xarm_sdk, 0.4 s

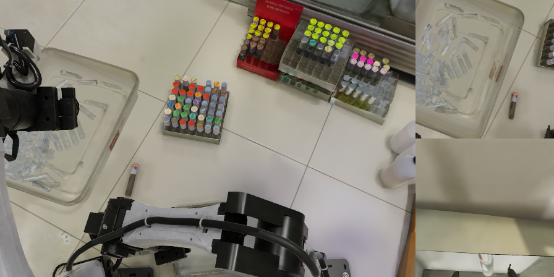R 90 43 44, 7 -38 -92, 98 20 -1, 33. L 277 260 311, 49 -1 -87, -1 -100 0, 92. Camera -19 0 845, 39 -2 -92, -4 -100 0
right.set_servo_cartesian([89.7, 42.8, 44.3, -179.5, 22.7, 101.9])
right.set_gripper_position(303)
left.set_servo_cartesian([277.2, 260.3, 310.6, 179.7, -29.6, -0.5])
left.set_gripper_position(850)

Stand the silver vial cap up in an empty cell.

right.set_servo_cartesian([90.1, 39.4, 29.3, -179.8, 23.2, 101.9])
right.set_gripper_position(292)
